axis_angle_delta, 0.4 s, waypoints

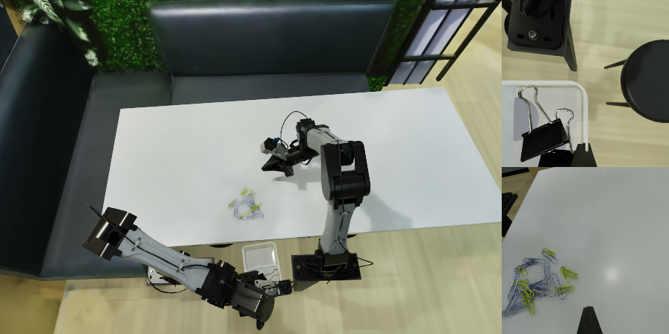R 319 -51 83, -13 86 -49, 98 4 -18, 0. L -78 -27 87, 2 -45 -89, -99 -11 3, 2. Camera -134 -10 965, 46 1 -89, -2 -100 -2

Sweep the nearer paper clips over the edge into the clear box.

right position: -0.9 5.2 -3.6; rotation: 0.50 -0.47 0.73 15.7
left position: -0.8 1.6 -8.8; rotation: 0.65 -0.38 -0.66 4.5; gripper: 0.0
